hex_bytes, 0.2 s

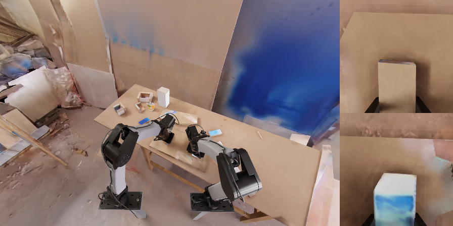R 157 799 392, 17 94 30, 89 -1 -46, 40. L -26 798 482, 16 94 30, 89 0 -46, 37. Camera 835, -1 75 66, 100 1 0

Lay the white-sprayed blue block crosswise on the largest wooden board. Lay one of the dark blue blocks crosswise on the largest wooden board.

8048017FC8008008009DC7FF8018067F87FF803A64
